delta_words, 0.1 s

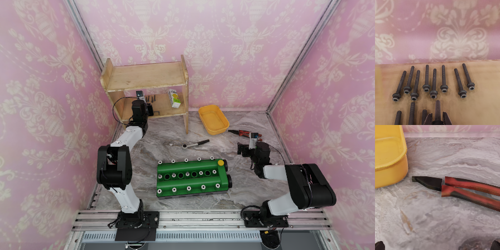R 354 797 503, -3 44 90, 100 2 3, 95. L -252 628 672, -13 26 96, 99 0 14, 10. Camera 885, 0 77 63, 100 0 0

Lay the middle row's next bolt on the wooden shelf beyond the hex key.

R right 0 L down 1 tipaway 0 close 10
